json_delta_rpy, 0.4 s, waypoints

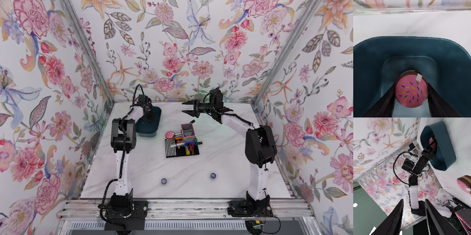R 466 20 251, 21 96 -19, -54 -4 -84, 41. L 569 255 38, 47 -11 -87, -11 -99 7, 58. Camera -124 71 882, 63 -1 -77, 0 -100 1

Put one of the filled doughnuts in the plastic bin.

{"right": {"position": {"x": 0.0, "y": 0.0, "z": 0.2}, "rotation": {"roll": 0.0, "pitch": -0.1, "yaw": -0.1}}, "left": {"position": {"x": -3.0, "y": 0.9, "z": -3.2}, "rotation": {"roll": 1.7, "pitch": 0.7, "yaw": 0.5}, "grip": 0.61}}
